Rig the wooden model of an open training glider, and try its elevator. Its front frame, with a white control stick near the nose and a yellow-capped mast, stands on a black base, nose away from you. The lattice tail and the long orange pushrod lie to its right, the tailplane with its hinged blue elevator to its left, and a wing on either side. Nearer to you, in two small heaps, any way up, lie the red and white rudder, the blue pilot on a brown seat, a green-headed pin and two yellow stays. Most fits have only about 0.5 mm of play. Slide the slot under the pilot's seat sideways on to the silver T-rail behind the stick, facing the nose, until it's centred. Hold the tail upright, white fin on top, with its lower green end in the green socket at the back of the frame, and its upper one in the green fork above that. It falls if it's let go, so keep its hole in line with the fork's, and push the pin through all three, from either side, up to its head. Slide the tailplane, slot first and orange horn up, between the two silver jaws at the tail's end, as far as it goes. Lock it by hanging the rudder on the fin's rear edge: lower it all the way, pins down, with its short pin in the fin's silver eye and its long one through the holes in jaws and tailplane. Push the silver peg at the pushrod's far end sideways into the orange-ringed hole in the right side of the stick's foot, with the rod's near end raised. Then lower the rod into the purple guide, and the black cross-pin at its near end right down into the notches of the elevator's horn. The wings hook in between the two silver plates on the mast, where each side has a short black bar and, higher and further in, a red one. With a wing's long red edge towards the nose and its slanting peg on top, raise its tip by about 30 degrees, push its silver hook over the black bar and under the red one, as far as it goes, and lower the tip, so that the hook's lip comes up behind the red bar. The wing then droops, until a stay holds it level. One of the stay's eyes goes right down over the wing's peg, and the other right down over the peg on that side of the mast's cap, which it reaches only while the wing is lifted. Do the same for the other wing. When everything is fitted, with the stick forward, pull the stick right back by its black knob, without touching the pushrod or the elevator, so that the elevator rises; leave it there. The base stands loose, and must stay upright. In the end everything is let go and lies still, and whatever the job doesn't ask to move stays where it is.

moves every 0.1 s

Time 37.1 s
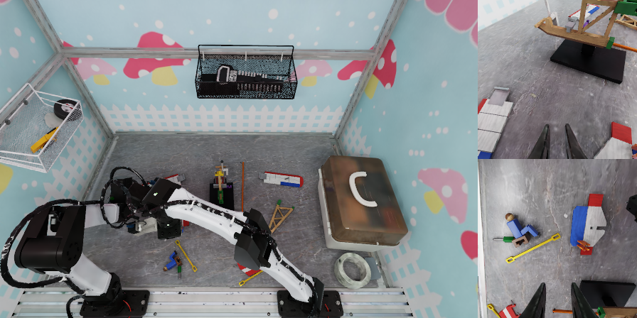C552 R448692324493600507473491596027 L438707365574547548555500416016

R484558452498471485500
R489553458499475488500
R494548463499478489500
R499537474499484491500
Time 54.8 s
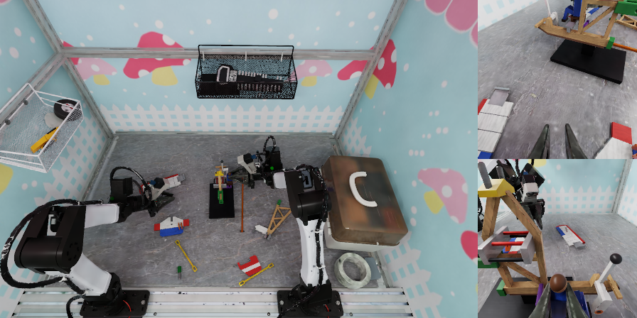C552 R491698385401510494494501600014 L438707365574547548555500416016

R492497504
R492498504
R492500504501503499490
R495501505501503499490
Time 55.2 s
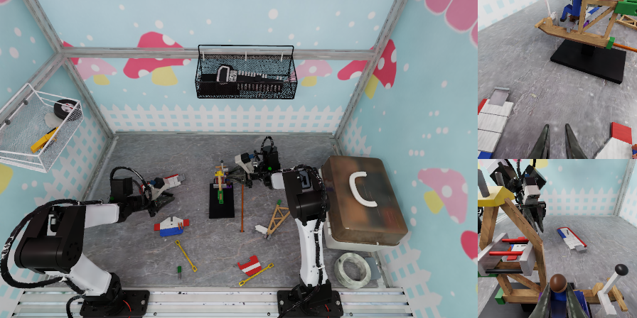C552 R489697384401510493493501600014 L438707365574547548555500416016

R497502505501503499490
R499503506500503499490
R499503506500504499490
R499504506500503499490
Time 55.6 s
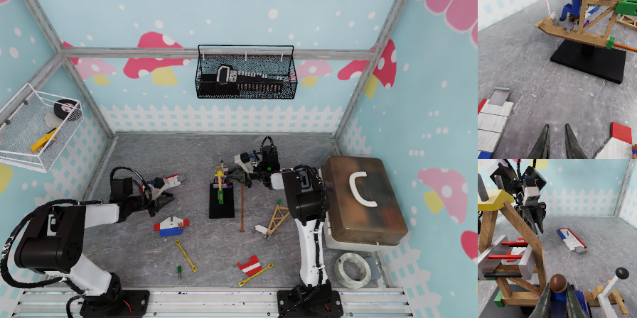C552 R489696384401510493493500600014 L438707365574547548555500416016

R500504506500503499490
R500504505500503499490
R500502504
R500501502
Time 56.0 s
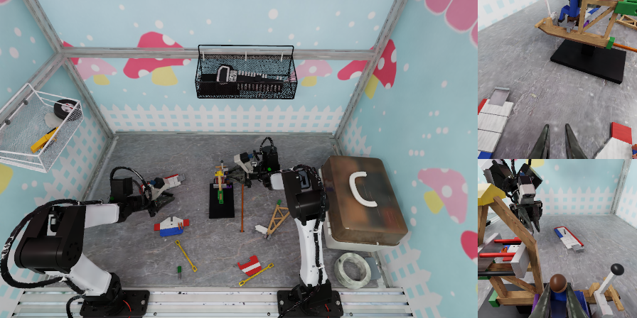C552 R489697385401511495496500600015 L438707365574547548555500416016

hold
hold
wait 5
R498500500
R496500500
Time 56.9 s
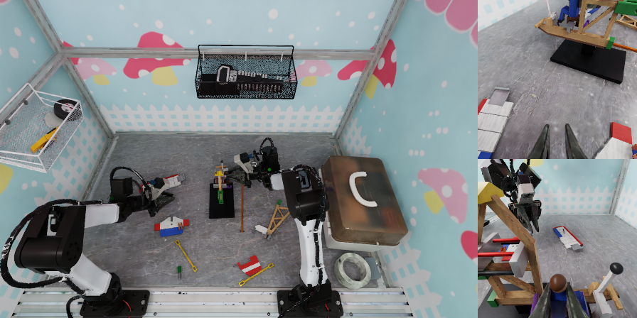C552 R488697385401511496496500600015 L438707365574547548555500416016

R495500500
R494500499
R496500500
R497500500
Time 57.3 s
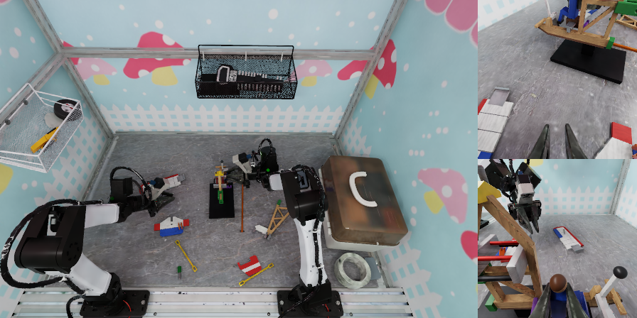C552 R487697385401511496496501600015 L438707365574547548555500416016

hold
hold
hold
R498499500
R496499500
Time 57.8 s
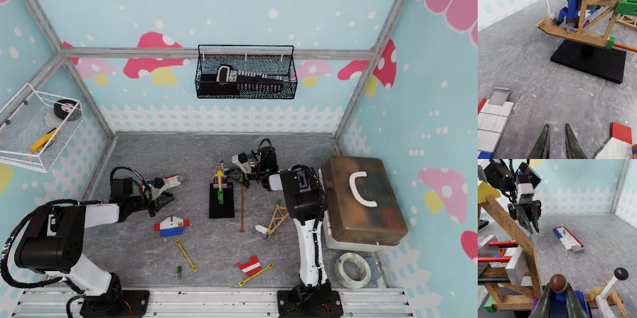C552 R487697385401511496496500600015 L438707365574547548555500416016

R495499500
R494499500
R494499500
R494499500
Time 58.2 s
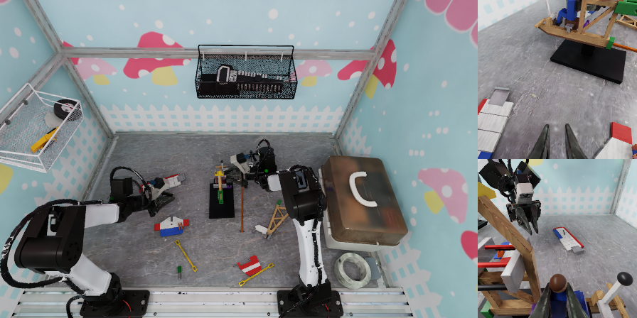C552 R485697385401511496496500600015 L438707365574547548555500416016

R494499500
R494499500
R493499500500499500490
R493499499
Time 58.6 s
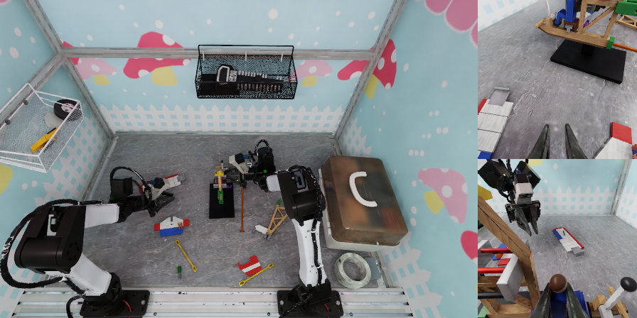C552 R484697385401511497496500600015 L438707365574547548555500416016

R494499500
R495499500
R497499500
R497499500
R497499500
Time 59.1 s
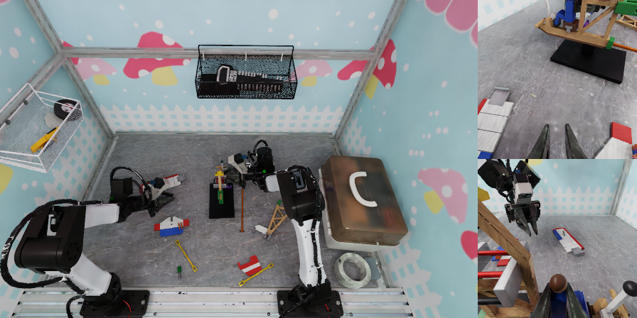C552 R483697385401511497496500600015 L438707365574547548555500416016

R498499500
hold
hold
hold
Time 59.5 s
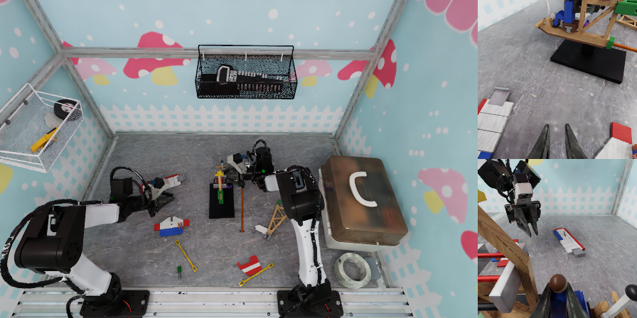C552 R482697385401511496496500600015 L438707365574547548555500416016

R501499500500499500514
R501499500500499500507
hold
hold
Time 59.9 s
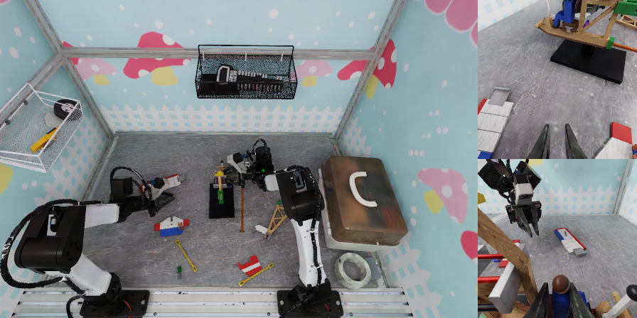C552 R482697385401511495495502600022 L438707365574547548555500416016

hold
hold
hold
hold
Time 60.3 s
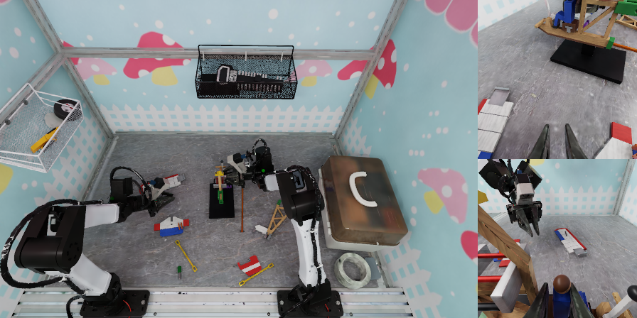C552 R482697385401511495495501600021 L438707365574547548555500416016

hold
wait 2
R512499501 L507500497493499499505
R523499503500501500500 L513500495486498498505
R530493510499507495500 L523499488473494498500
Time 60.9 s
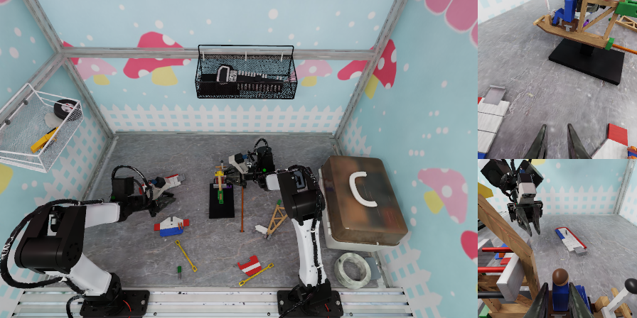C552 R485698385401512495495501600021 L440707365574549546555494417021

R534486518498514490500 L532497482464491498500
R528483521498520480500 L535497470455486501500
R522481523500524472500 L533499461449482504500
R526498516499525463500 L527499450446478509500
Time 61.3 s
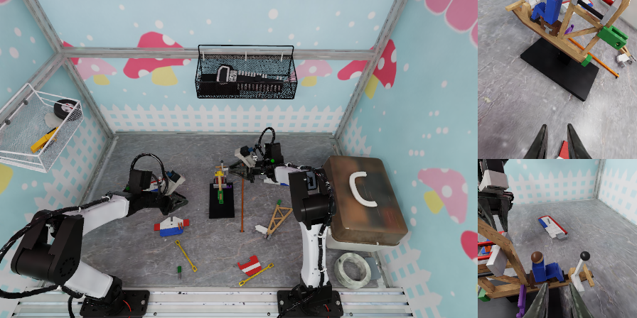C552 R494694392405528512513502599021 L453703357572563530561466428021

R535519508496524457500 L520498443445476513500
R547536495492521452500 L510496433446473519500
R555541485491517448500 L503494427448471524500
R562535472491511446500 L491499420452469530500
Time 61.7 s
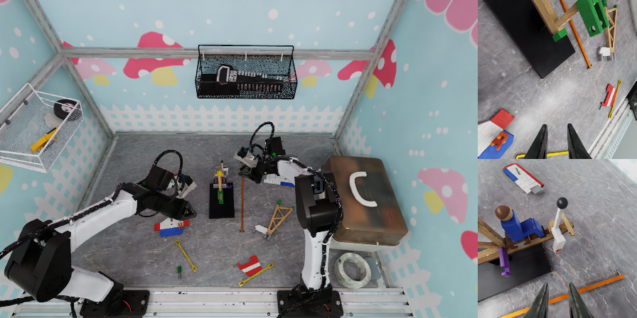C552 R503702393425562524531500595021 L462698342560579511575449457021

R567524465492505446500 L482503417456468535500
R571515457491499446500 L470521421464466539500
R575510451490495447500 L464535427470466542500
R576508446487491448500 L461544443479470538500
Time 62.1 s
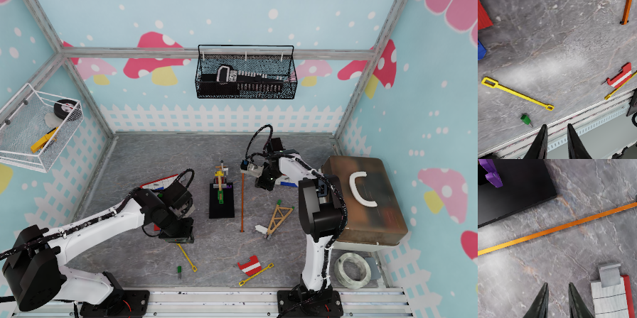C552 R524710381470594516529493595021 L461701317530595489595470497021

R577506443486488449500 L460548455486474535500
R569505447486487455500 L465539470492480528500
R562504451487486461500 L473530479495485522500
R549501459488489469500 L480519489498489515500
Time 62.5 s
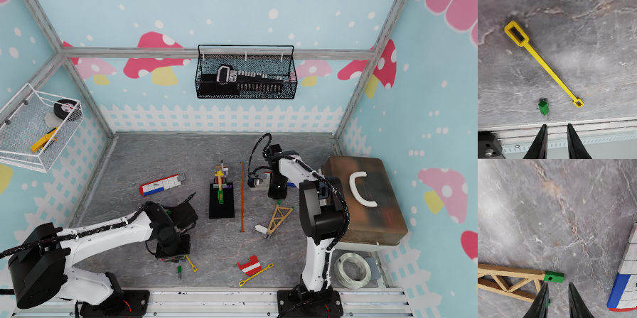C552 R540713371505600504517495598021 L455710307511598484599491514021

R538497467491491476500 L485512494499493511500
R525493478495493484500 L487509496499496509500
R516493483496495490500 L488508495498498508500
R511491486498497493500 L488508494498498508500
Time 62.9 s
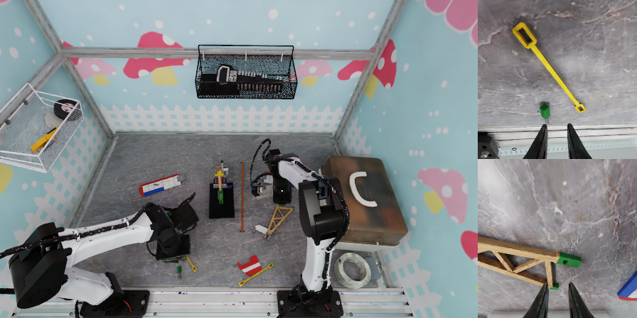C552 R547714365520598498509500600021 L454711308510599486598493519021

R508491488498498495500 L488507493497499508500
R507491488498499496500 L488506493497499507500
R506491488498499496500 L490504495498500505500
R505493490499499497500 L493502496498500503500
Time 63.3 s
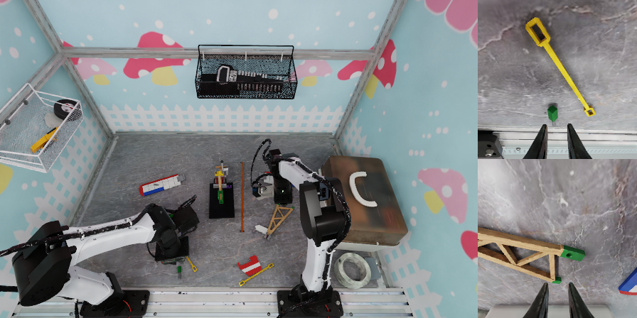C552 R548713364523597498508500600021 L452713306504599484598499520021

R503496492 L496501498
R502499496
R501501499
hold
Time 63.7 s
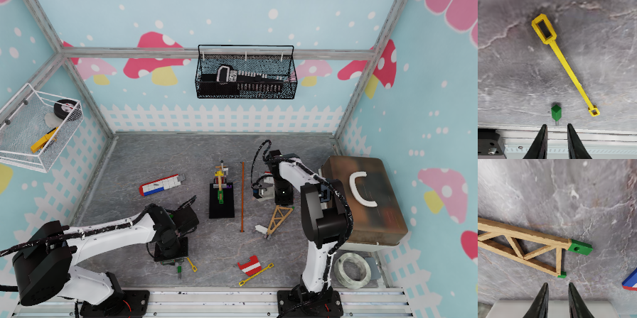C552 R549712362524597498507501600021 L451713306503599484598500520021

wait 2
R500506501 L501500495494501498500
R501511501 L501499491488502497500
R501516501499500501500 L501500493486501497500
R502519503 L503500498486499496500
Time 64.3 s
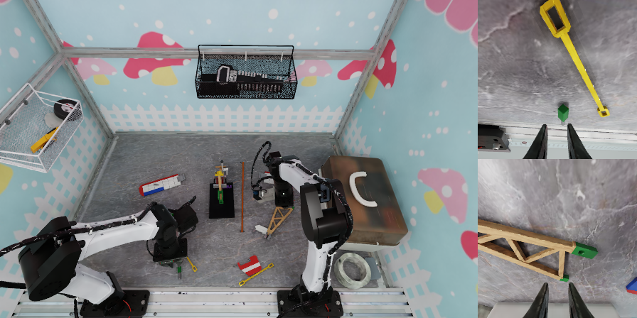C552 R549713362524597497507501600021 L450715304501597474598504520021

R502519505 L507502500492500495500
R501520504 L509505501496501495500
R501518503 L510506500499501495500
R502517502 L509508500500501496500
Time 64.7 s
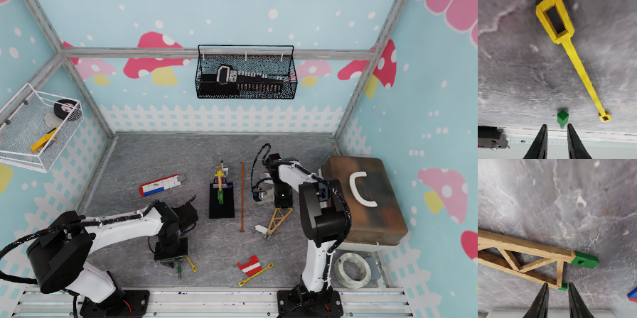C552 R549716362524597498506501600021 L450717304503595469598504521021

R503517501 L507508499500501496500
R503517501 L506507500500500496500
R503514501 L506507499500500497500
R502512502 L506508498499500497500
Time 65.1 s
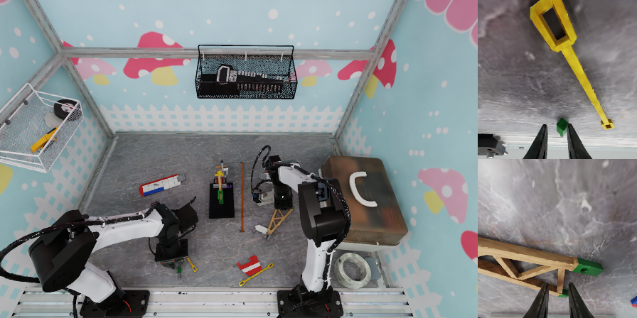C552 R549718362524597498506500600021 L450719304503595469598503521021

R502510502 L505507498
R503510501 L505505498
R503510501 L506501499500501497500
R503510500 L507501499500501497500
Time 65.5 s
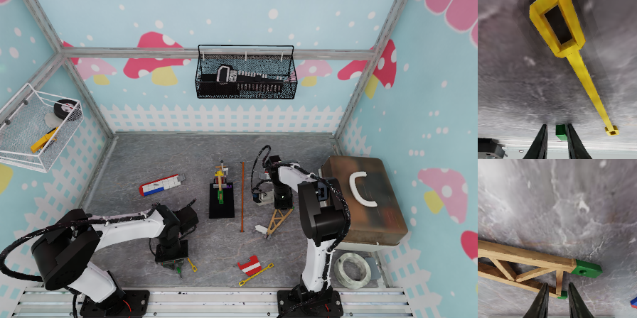C552 R549719362524597498506500600021 L450721304503595469598504521021

R502508500 L506501499500501497500
R501504500 L506501499500501497500
L506501500500501497500
L506501500500500497500
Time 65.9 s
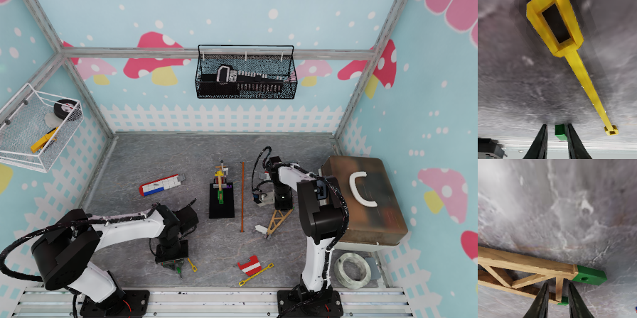C552 R550721362524597497507501600021 L450721304503595469598504521021

L506501500
L505501500
L504500500
L502500500
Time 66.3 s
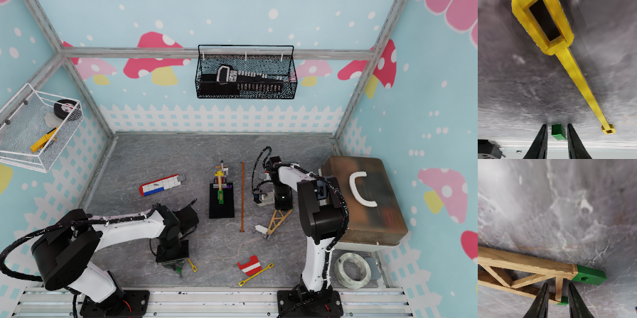C552 R550721362524597497507501600021 L451721304504595469598502520021

hold
R500500500499500500478 L502500500500500499479
R500500500499500500478 L502500500500500499479
R500500499499500500494 L501501501500500499490
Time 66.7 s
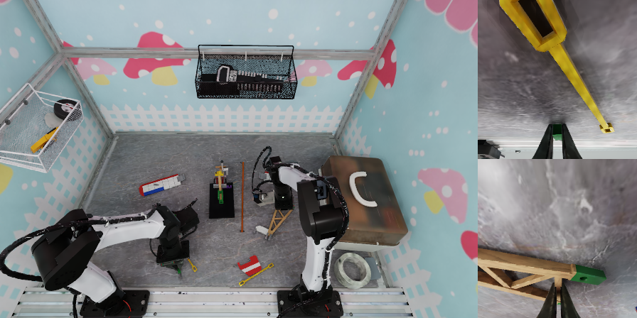C552 R550721362524597497507501600005 L452721303505595468598501520010

R499500500499500500495 L500501501500500500491
R499500500499500500495 L499501501501500500491
R500500500499500500495 L499501501501500501491
hold
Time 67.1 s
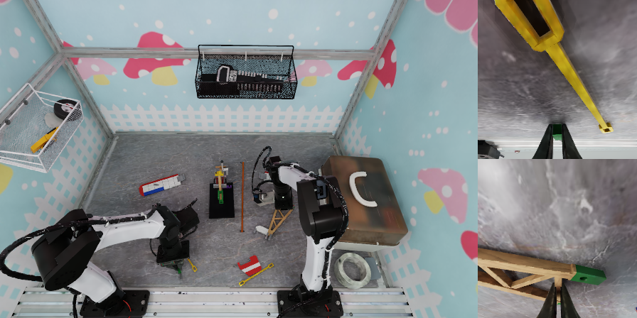C552 R550721362525597497507502600005 L452721303506595468598501520010

hold
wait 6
R500489500 L500489502
R501477500 L501478503502499500491
R513458501 L511471523513495497491
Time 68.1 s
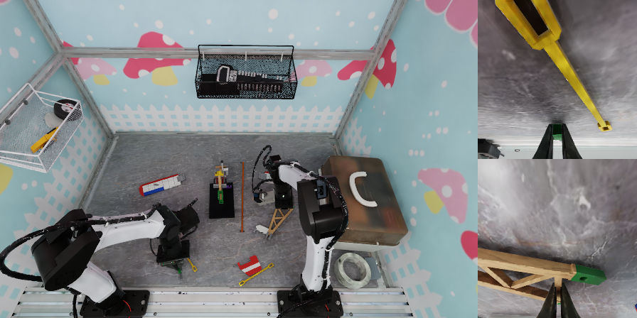C552 R550719363524597495507503600006 L452719304506595469598500520010

R526443502 L519466543524490494491
R515446505508501511495 L526471560534484491491
R496454508515502521495 L529479570539479489491
R461475510519500532495 L530484574540475487491
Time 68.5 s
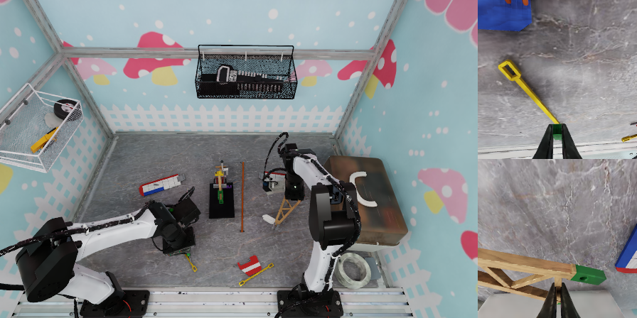C552 R555706365513599502512497599006 L460714318517599498594484530010

R436493514521498539495 L530485575540472484491
R422499515522496544495 L527479573539470480491
R414493518524495548495 L527471573540469475491
R412476515526493550495 L524459570539469471491
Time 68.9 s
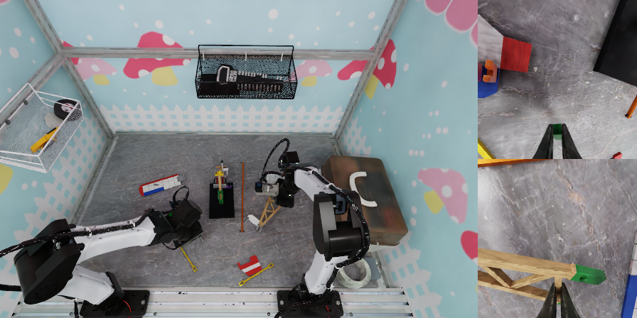C552 R537712364475596513513490599006 L465715334526590534581460543010

R413463511526491552495 L522451567539469468491
R417452501525487552495 L518443561538468465491
R421446491524483552495 L513439555536469462491
R428443477522479550495 L507441547533470461491
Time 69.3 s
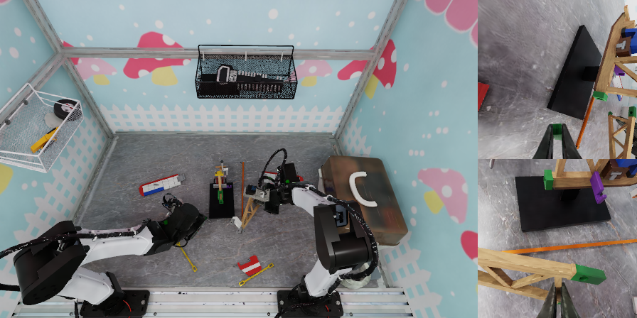C552 R518709362439576523513481597006 L469710346532570563558432545010

R433441467521475549495 L501443541531471461491
R442446461519473544495 L496451532528474462491
R449453457518473539495 L491458525525476464491
R454470466516478530495 L494461519522480467491
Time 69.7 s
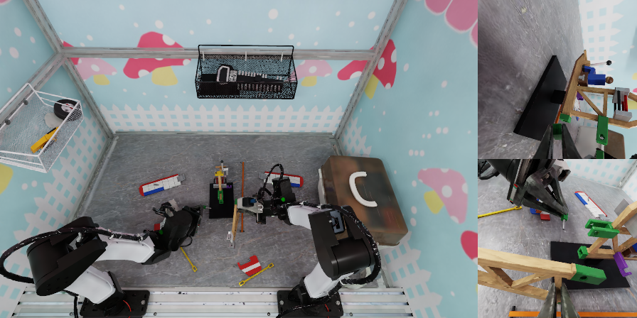C552 R500702348409540511500473596006 L467704354531542585523410536010

R457487475514484522495 L499460516520483470491
R463498491511491515495 L509462513516488476491
R469500501510496511495 L513466511512491482491
R479490513510498509495 L510471509508494487491
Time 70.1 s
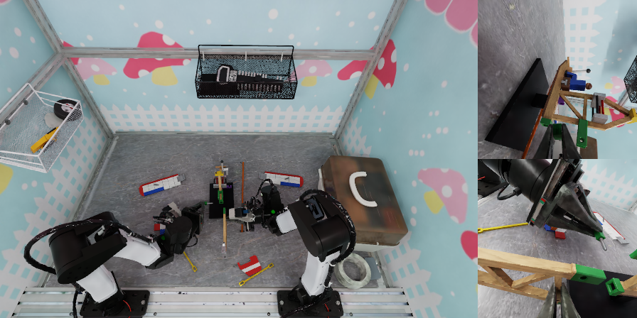C552 R490707344404529502494471595006 L469701356529529591506404529010

R486484519510500507495 L507474509507495490491
R491479518509500506495 L502478509506495492491
R493480511508500505495 L502481507505496494491
R495485504505500504495 L502482507505496494491
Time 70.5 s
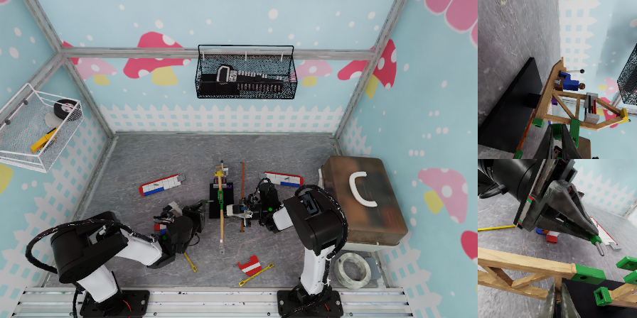C552 R487706348403526503494466594006 L470698357528526592502404526010

R496488502504500503495 L503483507504497494491
R496488501504500503495 L502485506504497495491
R496488501504500503495 L501490503502498497491
R497489502504500503495 L500495501
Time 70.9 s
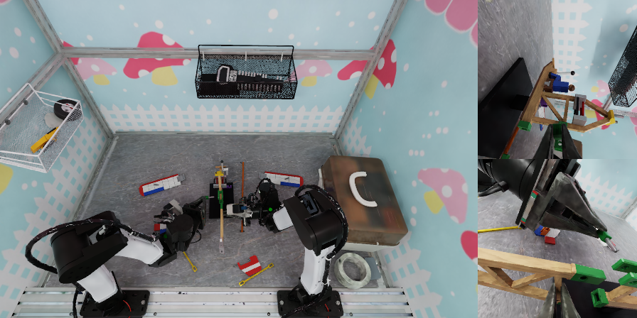C552 R487705348403525504495465594006 L471695358527521594497403523009

R498491501504500502495 L500498500
R499494500
R499496499
R499497499
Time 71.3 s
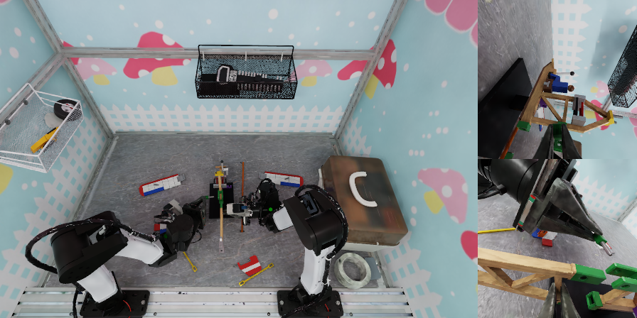C552 R487704349403523505496463593006 L471695358526521594497403523009

R499497498
R500498499
hold
R501502499
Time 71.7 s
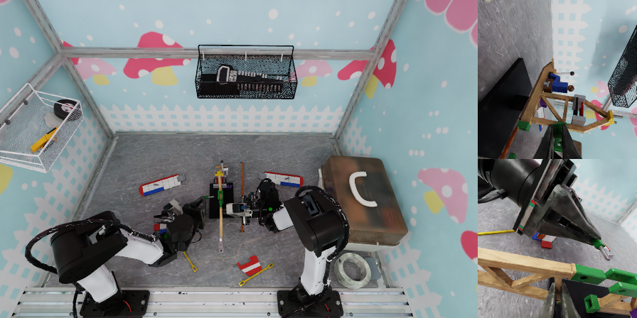C552 R486702349403523505496462592006 L471695358526521594497403523009

R501502499
R501502499
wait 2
R500502503
R500502505499499499495
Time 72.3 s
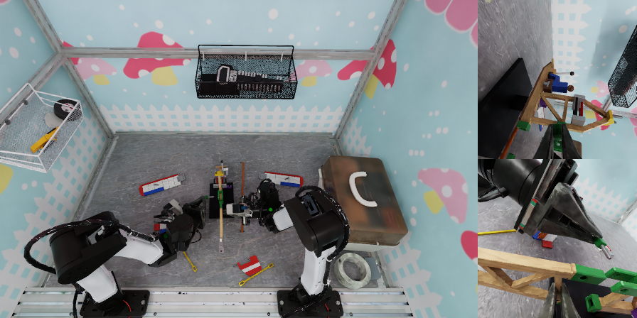C552 R487703348403523505496462593006 L471694358526521594497403523009

R500501508
R499500511
R499499509
R500501506
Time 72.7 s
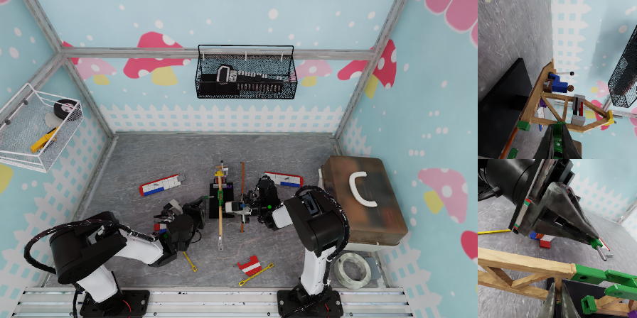C552 R486702350403524504495462592006 L471694358526521594497403523009

R501502504
R501502504
R501502504
R501501505
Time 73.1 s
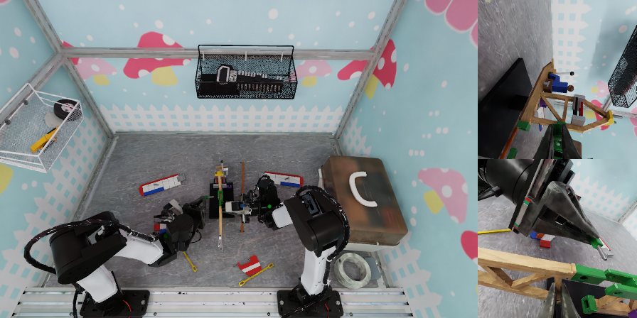C552 R486702350403524504495463593006 L471694358526521594497403523009

R501502504
R500503502
R500503500
hold
